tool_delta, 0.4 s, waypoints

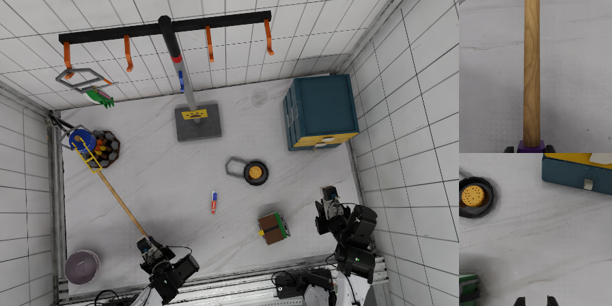R 289 972 26, -21 77 60, 95 1 31, 17. L -269 1080 -97, -52 55 66, 82 9 57, 20. Camera 1164, 0 98 19, 100 0 0

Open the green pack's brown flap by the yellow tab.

R500500500500500500501 L515534522511499494489
